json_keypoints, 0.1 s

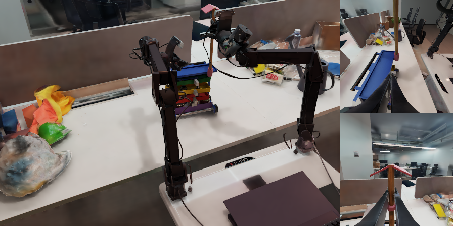R 388 -34 480, 97 -11 24, -12 -99 2, 12. L 395 83 310, 2 -94 -34, -100 -2 1, 0. Camera -663 619 930, 73 -32 -60, -40 -92 0
{"right": {"points": [271.8, -21.3, 451.8, 389.5, -18.7, 480.0, 385.7, -50.2, 480.6]}, "left": {"points": [393.1, 195.5, 351.3, 385.1, 82.6, 310.2, 405.1, 83.1, 309.9]}}

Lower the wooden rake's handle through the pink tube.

{"right": {"points": [269.8, -23.8, 434.5, 386.5, -27.8, 464.1, 384.1, -47.6, 464.1]}, "left": {"points": [393.1, 195.4, 351.4, 385.1, 82.5, 310.3, 405.1, 83.0, 310.1]}}
